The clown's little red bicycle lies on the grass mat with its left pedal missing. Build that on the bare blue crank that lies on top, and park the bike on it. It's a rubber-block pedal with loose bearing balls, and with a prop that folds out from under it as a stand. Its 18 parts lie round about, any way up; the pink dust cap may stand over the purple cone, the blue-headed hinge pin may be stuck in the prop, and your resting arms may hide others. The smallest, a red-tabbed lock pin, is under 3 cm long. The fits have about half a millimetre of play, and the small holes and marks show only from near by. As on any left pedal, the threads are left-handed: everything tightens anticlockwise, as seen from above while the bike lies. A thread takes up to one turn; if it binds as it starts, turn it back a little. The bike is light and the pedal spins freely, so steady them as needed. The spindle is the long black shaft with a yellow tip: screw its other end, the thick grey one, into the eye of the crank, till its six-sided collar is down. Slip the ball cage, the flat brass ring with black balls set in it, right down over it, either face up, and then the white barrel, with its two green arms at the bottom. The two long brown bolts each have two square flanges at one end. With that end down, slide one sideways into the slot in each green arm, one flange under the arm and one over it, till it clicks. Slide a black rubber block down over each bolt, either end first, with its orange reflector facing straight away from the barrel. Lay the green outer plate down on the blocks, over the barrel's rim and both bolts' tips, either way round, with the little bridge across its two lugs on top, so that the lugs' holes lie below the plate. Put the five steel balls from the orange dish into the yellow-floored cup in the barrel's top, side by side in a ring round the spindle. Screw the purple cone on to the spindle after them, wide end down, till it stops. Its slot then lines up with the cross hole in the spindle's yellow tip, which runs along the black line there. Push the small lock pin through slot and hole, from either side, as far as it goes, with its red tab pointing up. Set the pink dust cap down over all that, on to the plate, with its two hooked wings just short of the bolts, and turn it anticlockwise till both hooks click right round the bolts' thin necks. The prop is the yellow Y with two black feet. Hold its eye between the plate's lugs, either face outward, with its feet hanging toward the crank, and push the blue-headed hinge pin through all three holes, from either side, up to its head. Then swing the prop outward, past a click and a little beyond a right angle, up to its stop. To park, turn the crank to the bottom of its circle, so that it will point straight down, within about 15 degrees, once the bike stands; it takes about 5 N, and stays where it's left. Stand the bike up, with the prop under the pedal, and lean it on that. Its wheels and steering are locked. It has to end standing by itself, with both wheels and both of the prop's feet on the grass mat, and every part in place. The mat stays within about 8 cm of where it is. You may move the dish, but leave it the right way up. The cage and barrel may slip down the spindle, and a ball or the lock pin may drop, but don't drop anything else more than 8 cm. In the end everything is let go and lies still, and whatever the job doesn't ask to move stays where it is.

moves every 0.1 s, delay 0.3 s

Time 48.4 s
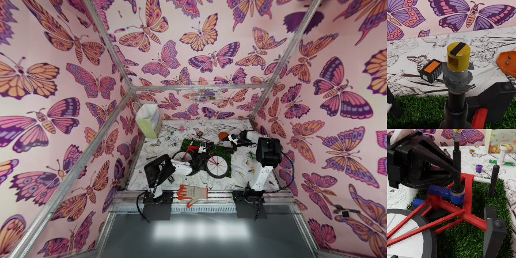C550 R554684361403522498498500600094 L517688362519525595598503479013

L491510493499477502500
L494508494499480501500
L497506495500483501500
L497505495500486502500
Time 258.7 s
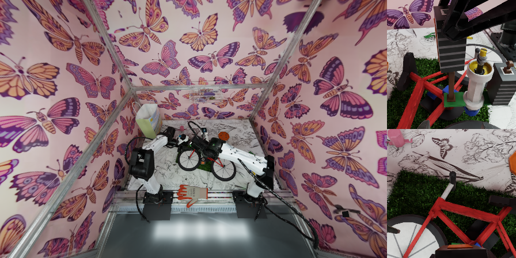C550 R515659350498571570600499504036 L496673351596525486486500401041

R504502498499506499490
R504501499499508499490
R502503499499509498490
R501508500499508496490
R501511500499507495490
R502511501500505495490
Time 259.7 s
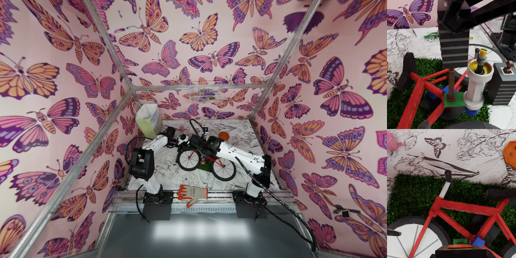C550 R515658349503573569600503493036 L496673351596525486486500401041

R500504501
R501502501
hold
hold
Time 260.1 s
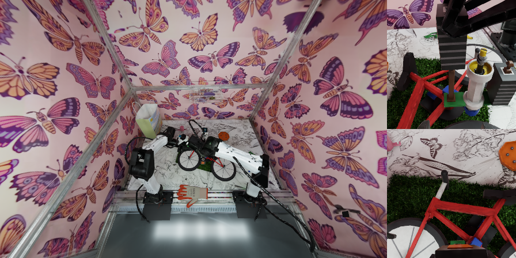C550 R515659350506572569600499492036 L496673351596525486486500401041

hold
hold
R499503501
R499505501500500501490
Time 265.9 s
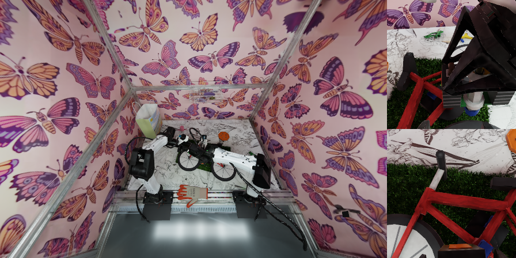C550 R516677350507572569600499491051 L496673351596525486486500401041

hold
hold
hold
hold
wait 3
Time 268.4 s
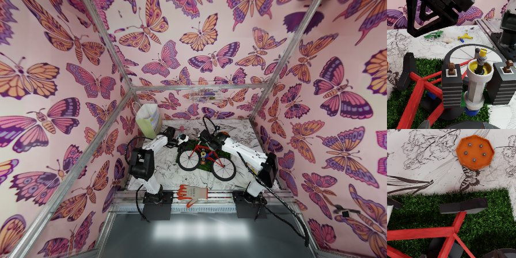C550 R538669360523575562595495471051 L496673351596525486486500401041

R526507505498505505500
R527509504497505505500
R536513504497507505500
R527508504498505505500
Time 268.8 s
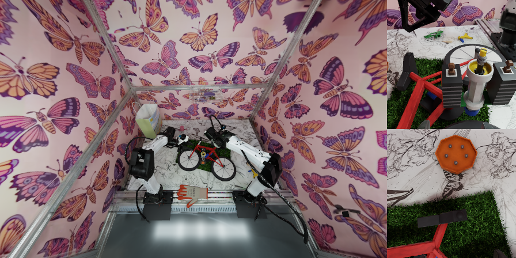C550 R548671363527577557592495462051 L496673351596525486486500401041

R525509501498504505500
R527510500498505506500
R535513500497507506500
R527509500498505505500
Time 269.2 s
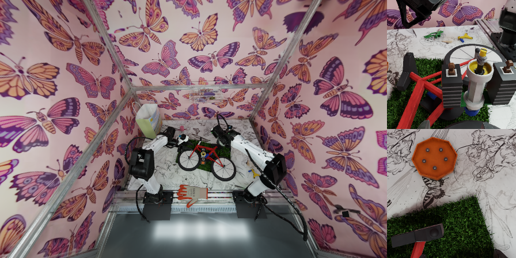C550 R559675365532579553589495454051 L496673351596525486486500401041

R524509498499504505500
R526511496499505506500
R535514494498507506500
R527510497499506505500
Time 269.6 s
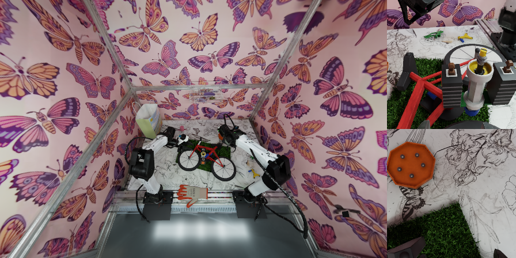C550 R570678366535581547584495446051 L496673351596525486486500401041

R524510495500505505500
R525512493500505506500
R533515490499507507500
R524510493500505506500
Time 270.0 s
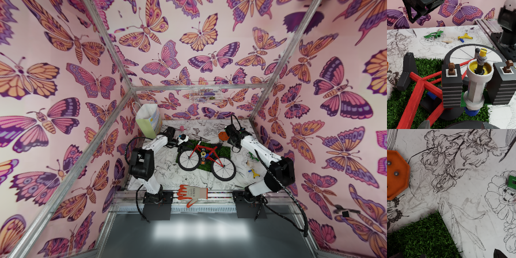C550 R582681365538582542579495439051 L496673351596525486486500401041

R521510492501504506500
R523512489501505506500
R531516484500508506500
R526512487500507505500
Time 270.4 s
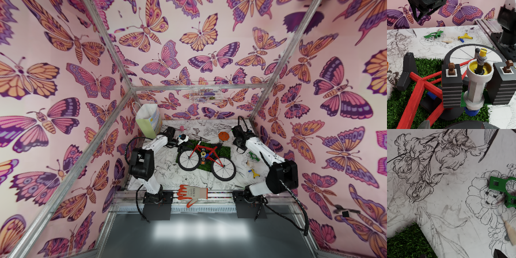C550 R592685362540584537573496432051 L496673351596525486486500401041

R523514486501506505500
R523516485501506506500
R528519481501508506500
R521515485502506506500
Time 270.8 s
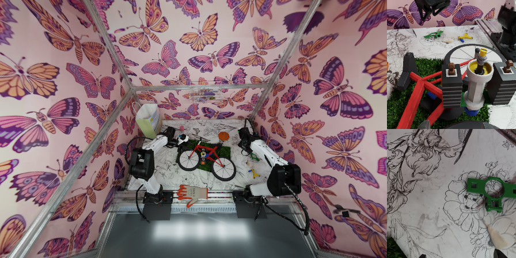C550 R602689357541586531566496425051 L496673351596525486486500401041

R512518490502503505500
R505520494503501504500
R504521495502501504500
R503519497503501504500
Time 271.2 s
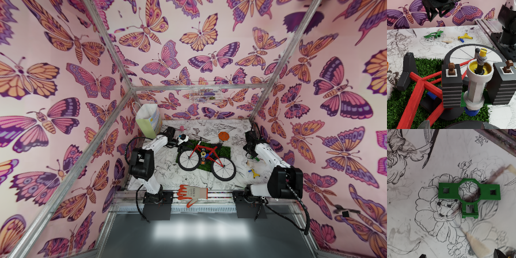C550 R611693351542587525558496419051 L496673351596525486486500401041

R502515499503501504500
R501514499503500504500
R500513499502500503500
R500513498502500503500
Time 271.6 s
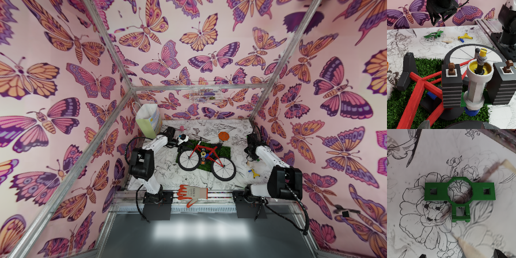C550 R614699348542588523555496417051 L496673351596525486486500401041

R499513498502500503500
R500514497501500503500
R499512498501500503500
R498510499501499503500
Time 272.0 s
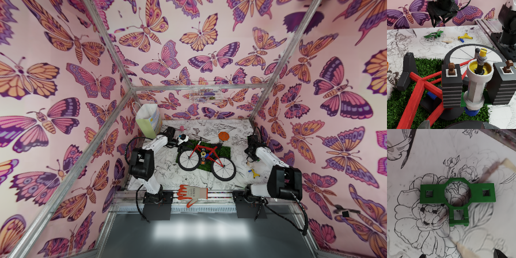C550 R616702348542587524554497416051 L496673351596525486486500401041

R497509499501499503500
R497509499500499503500
R497508498500499504500
R497508498500499504500
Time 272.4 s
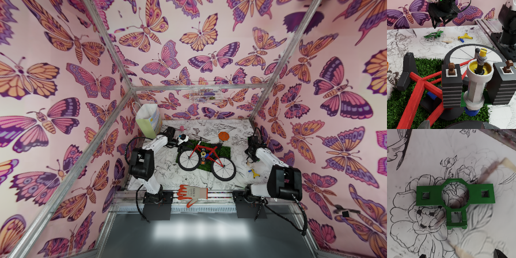C550 R616703348543587524553498415051 L496673351596525486486500401041

R497507498500499503500
R497504500
R498501501
hold
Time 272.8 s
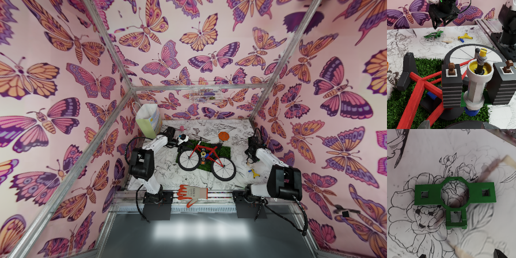C550 R616704347541588524553499415051 L496673351596525486486500401041

hold
hold
hold
R503503505502499499500
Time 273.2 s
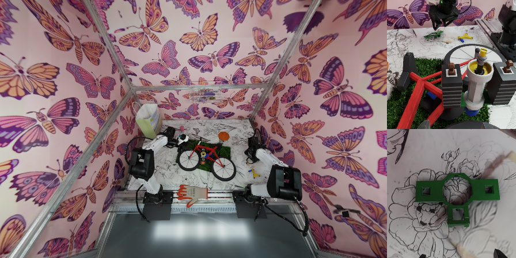C550 R616705347539588525554500416051 L496673351596525486486500401041

R505506511504499499500
R508516511503499499500
R510521509
R509518506501500500500
R507514506501500500500
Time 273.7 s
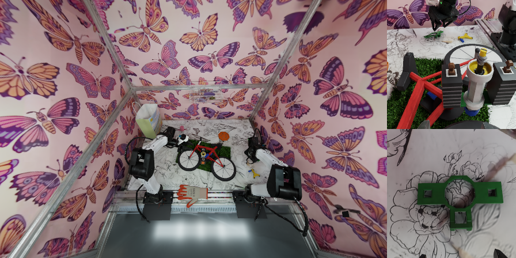C550 R616707348540588526554501416051 L496673351596525486486500401041

R506511507
R506512505500500500500
R505510502
R504508503
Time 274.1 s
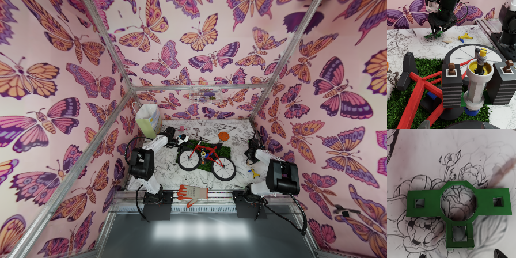C550 R619713349540588526554500416051 L496673351596525486486500401041

R504507503
R504508502
R504509502
R504508503
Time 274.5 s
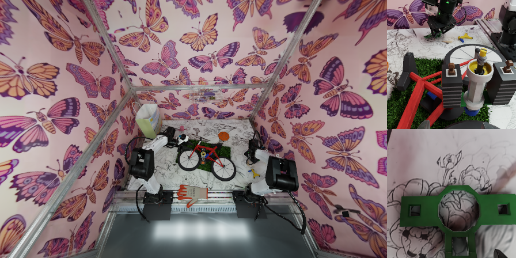C550 R620716350539588525554500416051 L496673351596525486486500401041

R503505503
R502503502
hold
hold
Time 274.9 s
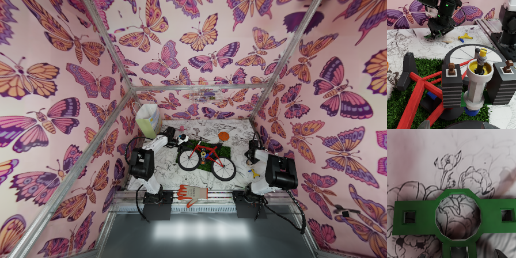C550 R621719350539589525554500416051 L496673351596525486486500401041

hold
hold
R500501499499501500460
R500501499499501500460
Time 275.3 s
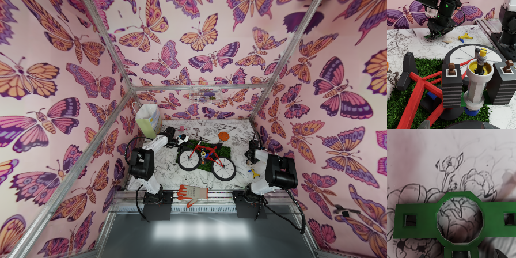C550 R621719350540588526554500416051 L496673351596525486486500401041

R500501500499501500467
R500500500499501500477
R500500500499500500477
R500500500499500500477
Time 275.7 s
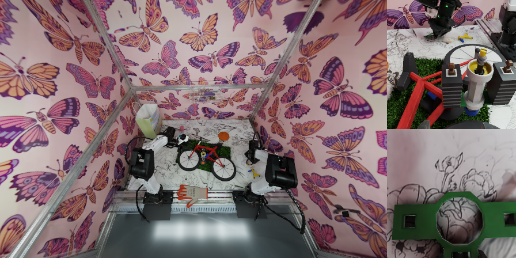C550 R621719350539588525554500416024 L496673351596525486486500401041

hold
hold
hold
hold
hold
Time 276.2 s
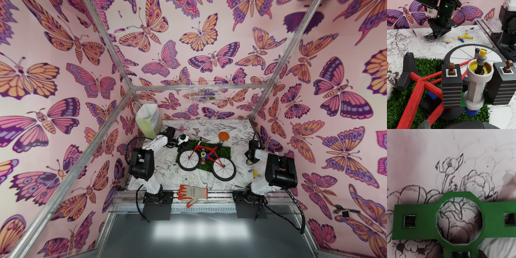C550 R621719351540588525554500416024 L496673351596525486486500401041

R498497494497500501490
R496494490495499502490
R489484494494494502490
R482475499495488503490
R474467509498482503490
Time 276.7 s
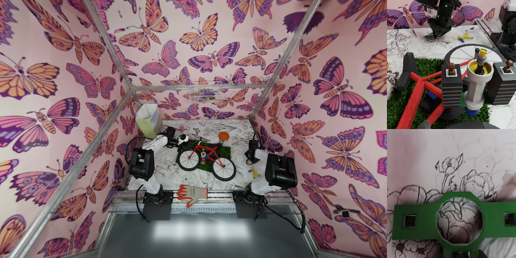C550 R621719350539589524554499416024 L496673351596525486486500401041

R469461520502477503490
R464463522503474504490
R462468519501472504490
R460470514501471504490
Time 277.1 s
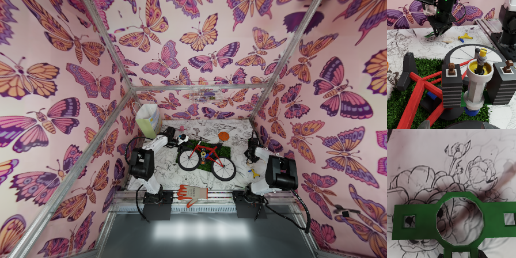C550 R617714350535591522562495422024 L496673351596525486486500401041

R459470512501471504490
R458468510502471503490
R458466510503471503490
R457466507503471503490
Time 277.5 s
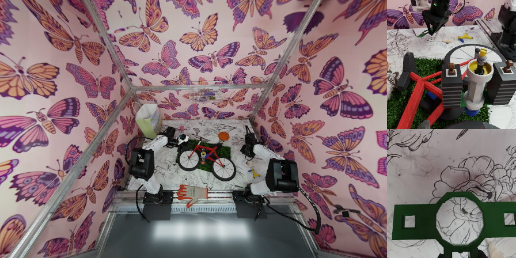C550 R607707355526593528578497437024 L496673351596525486486500401041

R458465504503471504490
R458465501503471504490
R457465498504471504490
R457464495504471504490
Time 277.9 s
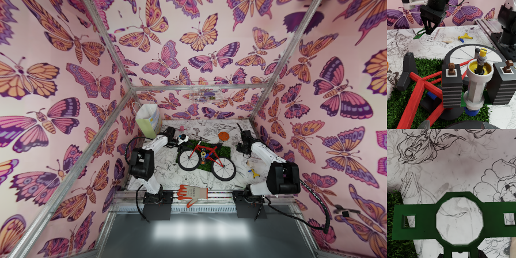C550 R593699358513594532593499464024 L496673351596525486486500401041

R457464493504470504490
R459463491505471504490
R459464489505471505490
R460464485505471505490
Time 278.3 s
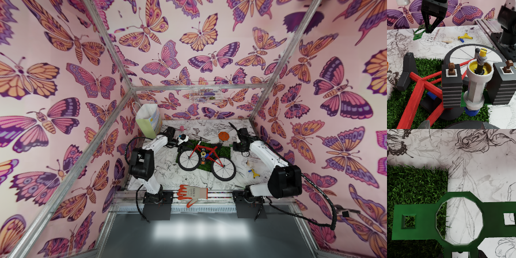C550 R581691357501594533600502491024 L496673351596525486486500401041

R460463483505470505490
R461462480505470505490
R462462478506470506490
R463463476506470506490
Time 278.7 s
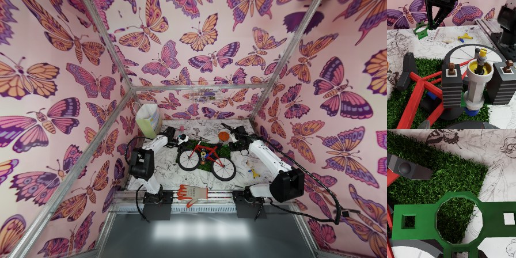C550 R569683354490594533598505518025 L496673351596525486486500401041

R464464474506470507490
R465465476507470507490
R465466477508470508490
R465469481508469508490
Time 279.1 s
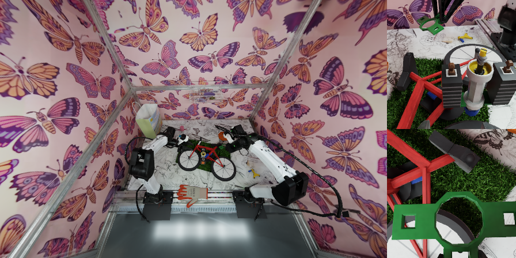C550 R558675348478593530589507544025 L496673351596525486486500401041

R464471484509469509490
R464474488509469509490
R463479491509469509490
R462483494508469509490
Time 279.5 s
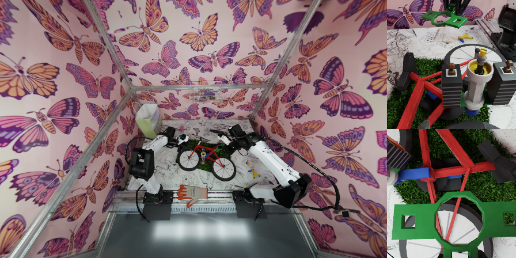C550 R549668342467591525574509567025 L496673351596525486486500401041

R462486496508469509490
R461485497509469510490
R461484496510469511490
R460483496511469513490
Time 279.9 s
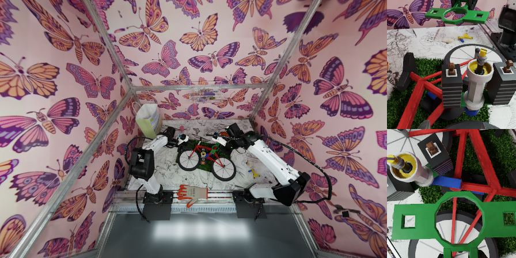C550 R540664340456588518552508585025 L496673351596525486486500401041

R460483496511469514490
R462488499511474513490
R465494501510478513490
R474500501508485511490
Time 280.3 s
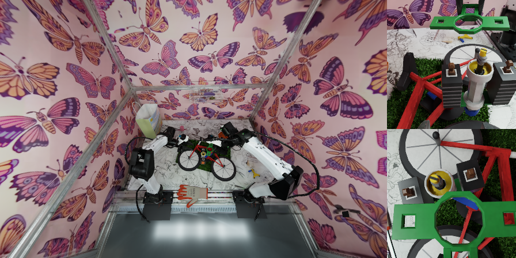C550 R532664339450586510531507595025 L496673351596525486486500401041

R482505500506490509490
R487508498503493507490
R489503497503494506490
R489500498503495507490
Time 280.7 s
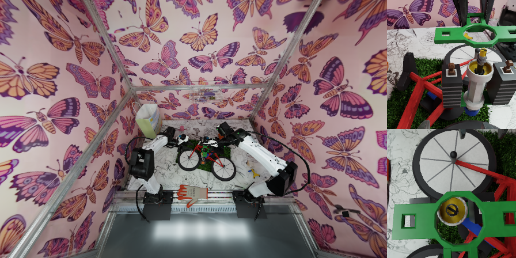C550 R524665339443582504511503599025 L496673351596525486486500401041

R490500498503495507490
R492503497502496506490
R492501497502496506490
R492501497503496506490
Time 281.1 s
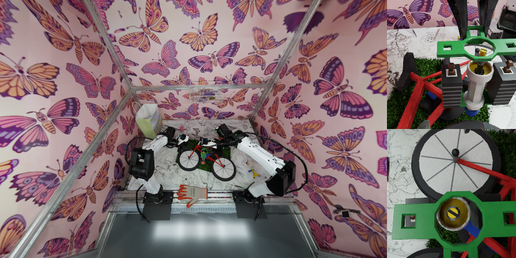C550 R524669339442582503509502600025 L496673351596525486486500401041

R492499497503496506490
R492497497503496506490
R493495496502496506490
R494495495502497505490
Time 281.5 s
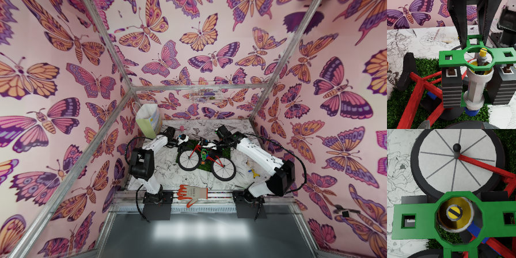C550 R523672339443582503508503600025 L496673351596525486486500401041

R495495495502497505490
R495495495501497504490
R496495495501497504490
R497495495501497503490
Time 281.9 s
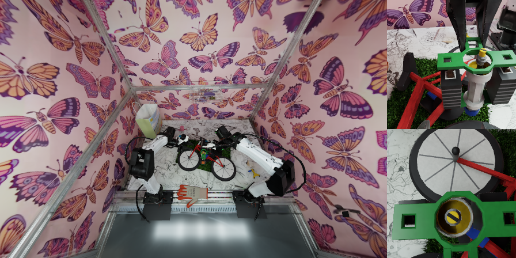C550 R523673339441581503508502600025 L496673351596525486486500401041

R497495496501498503490
R498495497501498503490
R498495499
R498495501
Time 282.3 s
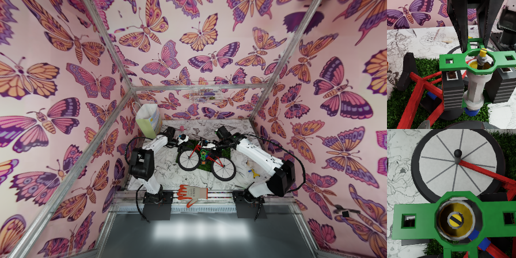C550 R522673338440580502506502600025 L496673351596525486486500401041

R499497502
R499498502
R500498502
hold
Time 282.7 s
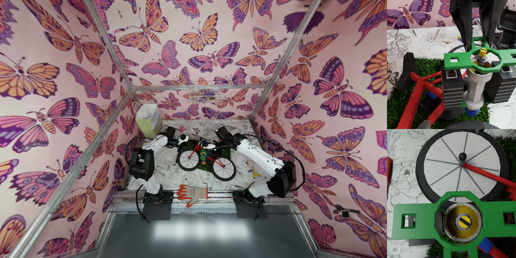C550 R522672337439579501505502600025 L496673351596525486486500401041

hold
R501499501501498500490
R501499500501496501490
R502500502501495501490
R503501504500496501490
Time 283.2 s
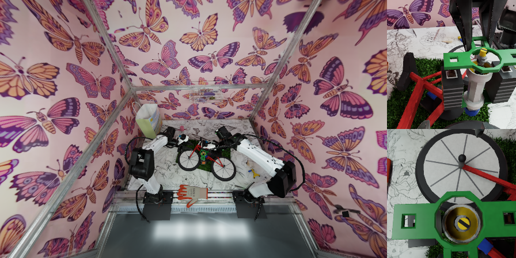C550 R521672337438579502504501600025 L496673351596525486486500401041

R504501505499496500490
R503502504499497500490
R501503503498498499490
R501505502497499498490
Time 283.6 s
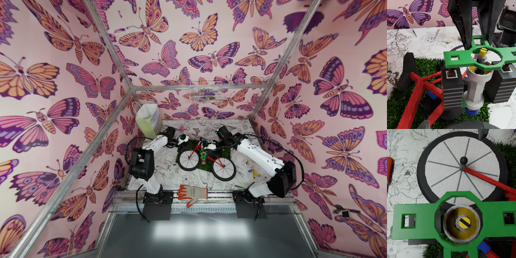C550 R522671338437577501500499600025 L496673351596525486486500401041

R501506502497500498490
R501506502497500498490
R501506502497500498490
R501505502497500498490
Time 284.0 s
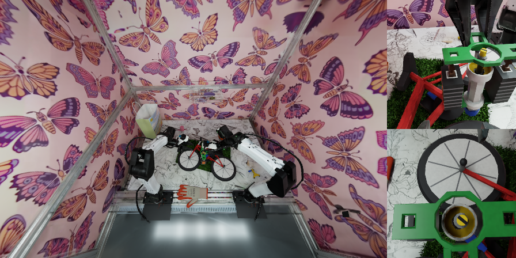C550 R522670338436577500497498600025 L496673351596525486486500401041

R501503501
hold
hold
hold
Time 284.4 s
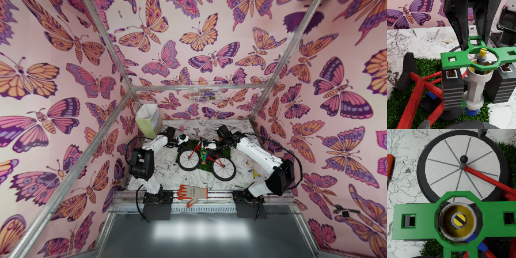C550 R522672339437578498497500600025 L496673351596525486486500401041

hold
hold
R499500501501500501490
R498501502
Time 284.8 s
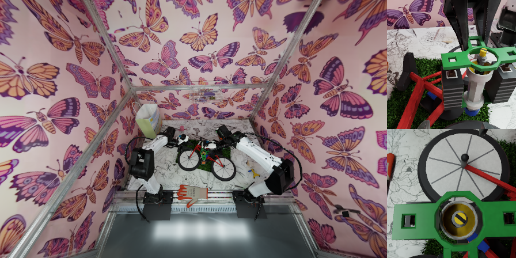C550 R522672338437578498497501600025 L496673351596525486486500401041

R498505501
R498508501
R499512500
R500514499
R500513499
R500511499
R500511499
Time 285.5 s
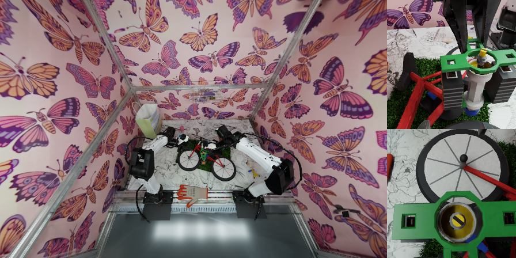C550 R522673339437578498497500600025 L496673351596525486486500401041

R500511499
R500508499
R499505499
R500503499
